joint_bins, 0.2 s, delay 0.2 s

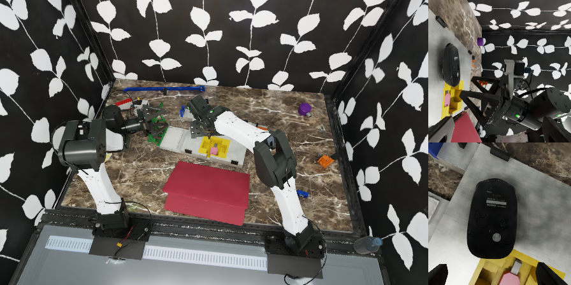R joints 46 127 107 -45 14 28, 400 46 96, 45 13 -88, 24 -97 -2, 84. L joints 11 108 42 63 76 -86, 392 213 167, 42 -91 -1, 2 -1 100, 84. Camera -175 -28 909, 54 4 -84, 9 -100 2

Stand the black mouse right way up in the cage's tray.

128 128 129 127 128 129 224 128 128 128 128 128 128 224
